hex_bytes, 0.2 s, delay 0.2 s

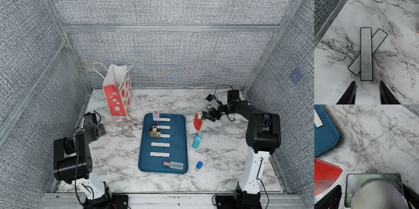R 307 831 610, -58 71 40, 58 1 81, 85. L -368 858 491, -27 81 52, 88 -1 47, 37. Camera 896, -1 78 63, 100 1 0

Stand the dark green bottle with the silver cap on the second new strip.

8058027F88008008001A58008008008008008009D8
